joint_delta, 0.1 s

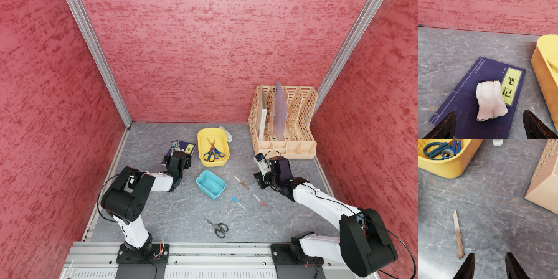R joints 19 74 35 -10 -3 -10, 317 -189 97, 62 26 -74, 46 -88 8, 33. L joints -22 100 39 30 -25 -16, 427 207 85, 88 9 -47, 12 -99 3, 76. Camera -125 58 885, 64 -1 -77, 0 -100 2

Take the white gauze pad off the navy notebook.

R564539580321510493499 L470538559412424445499
